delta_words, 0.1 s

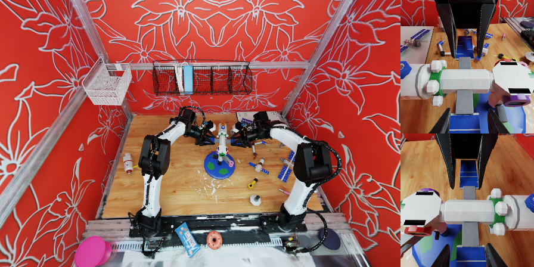R 182 702 531, -84 53 7, 9 1 100, 42. L 73 704 538, 89 44 -10, -10 0 -99, 42. Camera 863, 0 77 64, 100 -1 0

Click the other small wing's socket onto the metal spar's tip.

R right 6 up 1 away 1 cw 1 L left 7 up 2 away 5 ccw 1 tipleft 1 open 1
